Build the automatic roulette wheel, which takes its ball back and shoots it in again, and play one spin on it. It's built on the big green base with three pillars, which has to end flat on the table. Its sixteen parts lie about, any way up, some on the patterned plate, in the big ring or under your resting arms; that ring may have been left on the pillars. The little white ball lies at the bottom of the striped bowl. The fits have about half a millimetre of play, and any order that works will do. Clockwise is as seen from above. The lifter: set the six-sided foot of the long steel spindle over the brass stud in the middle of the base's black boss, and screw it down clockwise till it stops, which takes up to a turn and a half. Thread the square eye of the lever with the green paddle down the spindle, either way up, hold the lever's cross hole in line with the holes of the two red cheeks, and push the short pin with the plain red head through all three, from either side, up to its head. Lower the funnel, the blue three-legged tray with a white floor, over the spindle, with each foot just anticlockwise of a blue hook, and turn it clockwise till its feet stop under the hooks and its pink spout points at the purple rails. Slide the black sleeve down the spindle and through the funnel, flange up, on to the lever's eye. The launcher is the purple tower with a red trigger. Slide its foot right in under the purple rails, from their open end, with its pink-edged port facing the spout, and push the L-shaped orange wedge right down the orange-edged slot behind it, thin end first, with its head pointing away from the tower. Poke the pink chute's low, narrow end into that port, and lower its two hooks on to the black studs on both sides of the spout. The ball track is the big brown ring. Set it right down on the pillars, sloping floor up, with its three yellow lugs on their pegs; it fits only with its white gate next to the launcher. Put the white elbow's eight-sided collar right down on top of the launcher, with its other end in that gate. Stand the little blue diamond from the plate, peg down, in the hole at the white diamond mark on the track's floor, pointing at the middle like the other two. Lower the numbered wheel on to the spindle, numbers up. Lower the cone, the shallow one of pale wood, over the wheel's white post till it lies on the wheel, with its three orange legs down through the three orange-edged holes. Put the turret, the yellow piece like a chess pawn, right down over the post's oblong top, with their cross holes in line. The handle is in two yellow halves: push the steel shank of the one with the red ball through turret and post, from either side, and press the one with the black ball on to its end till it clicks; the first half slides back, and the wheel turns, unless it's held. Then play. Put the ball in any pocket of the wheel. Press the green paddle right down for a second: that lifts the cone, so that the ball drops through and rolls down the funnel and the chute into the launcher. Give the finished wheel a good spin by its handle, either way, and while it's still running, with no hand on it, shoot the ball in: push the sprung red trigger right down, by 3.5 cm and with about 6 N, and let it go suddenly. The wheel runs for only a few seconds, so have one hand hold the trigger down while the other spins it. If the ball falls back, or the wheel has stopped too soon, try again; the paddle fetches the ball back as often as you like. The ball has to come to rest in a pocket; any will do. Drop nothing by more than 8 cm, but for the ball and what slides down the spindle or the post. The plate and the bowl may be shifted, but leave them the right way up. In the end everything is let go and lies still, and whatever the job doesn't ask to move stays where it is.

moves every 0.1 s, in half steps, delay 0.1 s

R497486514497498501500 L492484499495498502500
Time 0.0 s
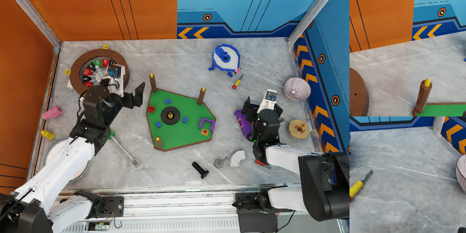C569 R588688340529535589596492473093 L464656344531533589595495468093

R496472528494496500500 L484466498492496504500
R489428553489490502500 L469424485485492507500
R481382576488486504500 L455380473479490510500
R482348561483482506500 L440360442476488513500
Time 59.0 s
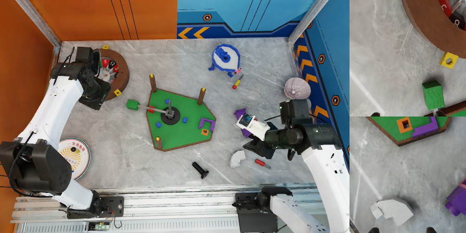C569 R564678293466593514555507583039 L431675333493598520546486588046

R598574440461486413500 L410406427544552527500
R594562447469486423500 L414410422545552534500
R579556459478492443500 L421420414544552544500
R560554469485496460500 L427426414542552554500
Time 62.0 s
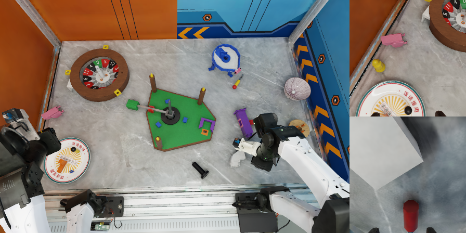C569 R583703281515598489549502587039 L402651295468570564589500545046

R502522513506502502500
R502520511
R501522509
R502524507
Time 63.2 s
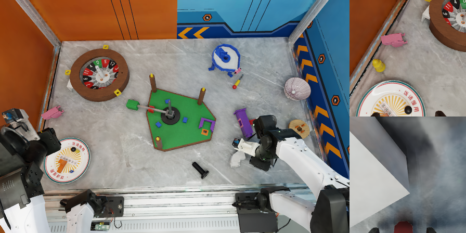C569 R584709282515598491550500587039 L402651295468570564589500545046

hold
hold
R498500499500500500461
R498500499500500500461
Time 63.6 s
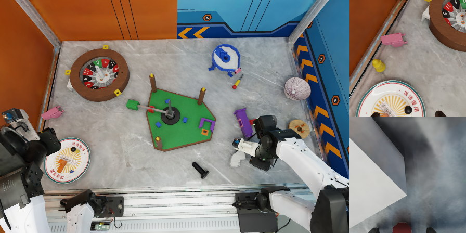C569 R584709282515599492549500587027 L402651295468570564589500545046

R498500499500500500485
R498500499500500500486
R500500500500500500486
R500500500500500500486
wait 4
R500492500 L509508512497510497500
R500482500 L519514524495520496500
R495460502 L539532550488544491500
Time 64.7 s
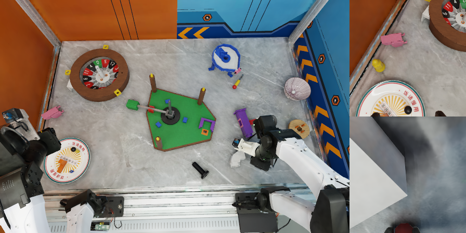C569 R584709282515599491549500587014 L402652296469571564590500544046

R492436505500498500490 L558544570485564488500
R470406525500492500490 L574552584487580484500
R448388537498488499490 L587552589494590483500
R419374536494482500490 L597548584501596479500
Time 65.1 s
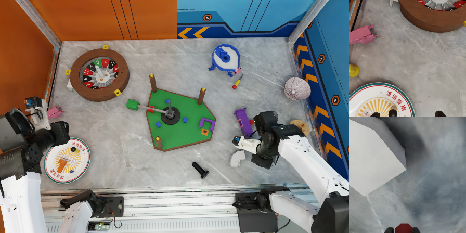C569 R581700285515599493546500589014 L409661305493581559598496518046

R403372526487482500490 L605542581509598476500
R392382520490476503490 L609538574517600470500
R392394522496472505490 L616540568521600465500
R393416536509464512490 L621542555528596457500
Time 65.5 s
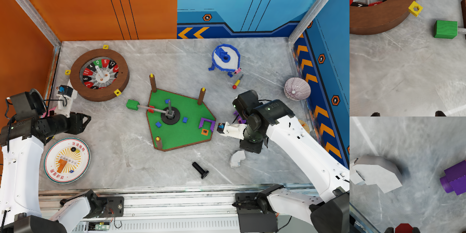C569 R564681294515599496531499595014 L423673317530582549595482473046

R393432555517458517490 L623538547532594452500
R392442569529452521490 L621532536537588445500
R385444582535446526490 L617528530541582440500
R375438586541442528490 L596514518539562446500
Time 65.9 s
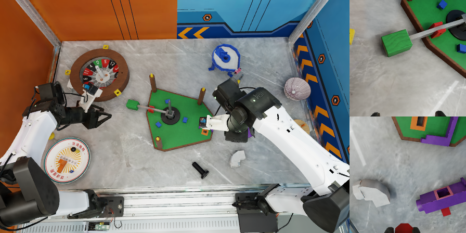C569 R548672302508599507510492599014 L439684325565568534568467435046

R367432590547440530490 L574502508535546451500
R360420587551438529490 L548484498526528465500
R357412582553438530490 L531478496518518475500
R354400574555440531490 L520478492509510480500
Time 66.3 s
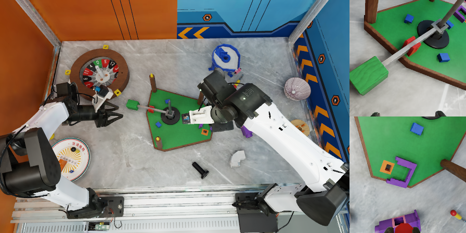C569 R530664313492596526483473595014 L449688328582552525546468417046

R351392569556440529490 L516482491504506482500
R351384558557442529490 L516490487499504485500
R349376551559444530490 L516492487498504487500
R353366540561446531490 L513494488496504488500
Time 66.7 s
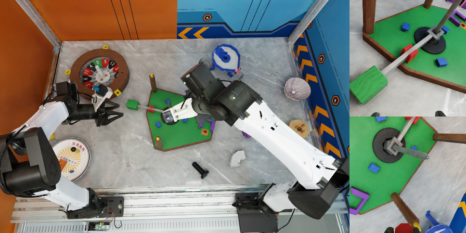C569 R510653321473587541461451578014 L449686328584548526543470415046

R354356534565448532490 L509498488497502490500
R355346524567448533490 L506502489496500494500
R358338516569450534490 L503504491
R359354508564452530490 L501504492
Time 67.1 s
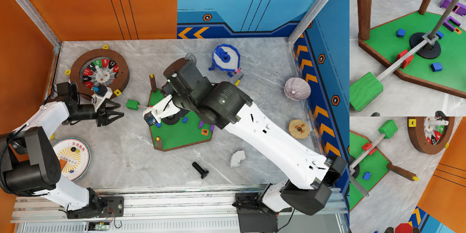C569 R491640324453572551449431551014 L451685328586544525541469414046

R360370504561454526490 L499502496
R375436505545462512490
R388494508532468499490
R417554510516478487490
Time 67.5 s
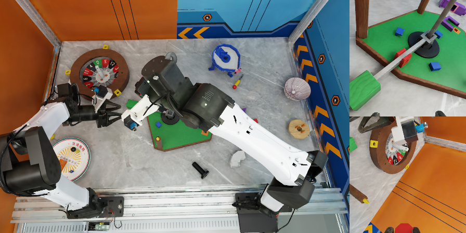C569 R473632324440560552443422524014 L451685327586544524541468414046

R438586512503486480490
R457600508496490477490
R471606504492494476490
R482610498489494472490
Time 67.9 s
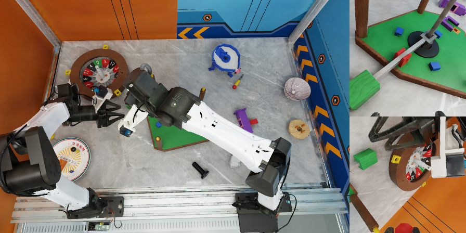C569 R465655324448573544428435522014 L451686327586544524541467415046

R488616493488494470490
R497622486486494467490
R504626484485494465490
R511620481485494465490
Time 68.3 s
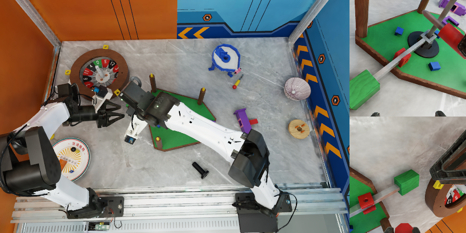C569 R467680322464587533415455527014 L451686327586544524541467415046

R516616478487494465490
R512584483491496473490
R507554486494496481490
R498518495499496491490
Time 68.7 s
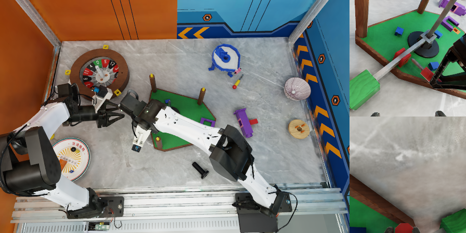C569 R471701318483596523407476529014 L451685327586544524541467415046

R489492502
R483480506507498505490
R485482507507498505490
R485484507507498505490
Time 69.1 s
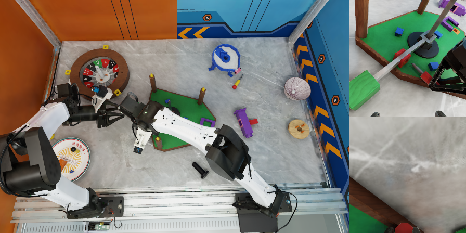C569 R473704317486597521406480529014 L451685327586544524541468415046

R485484505505498504490
R485484505505498504490
R486486503
R493494502
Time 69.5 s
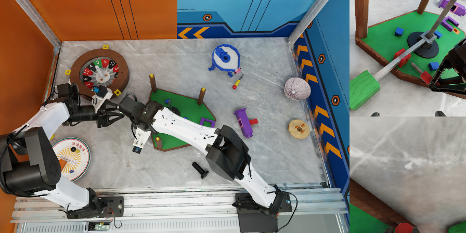C569 R471702317484596522407478528014 L451685327586544524541468415046

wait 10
R502502505
R505506510
R507508511
R505508510498502499490
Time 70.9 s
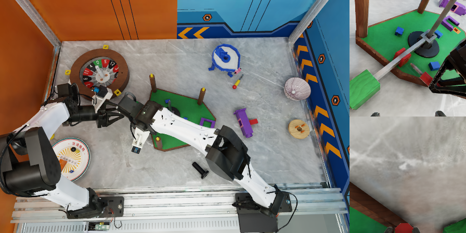C569 R470702317484596523406478527014 L451685327586545524541468415046

R505506510
R505506510
R508502507
R506500506
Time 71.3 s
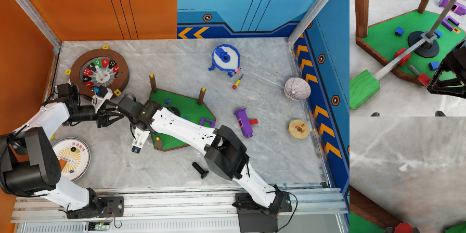C569 R470703318484596522406478527014 L451685327586545524541468415046

R506500506
R506500506
R505500504
R503500503
hold
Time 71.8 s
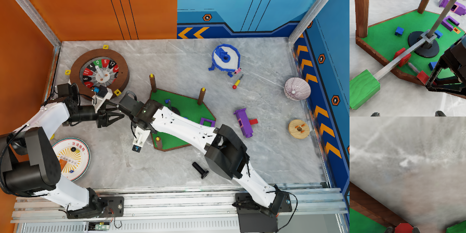C569 R471703319485596523406478528014 L451685327586545524541468415046

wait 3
R501500498499498502490
R501500503
R501500504
R503500510
R502500513
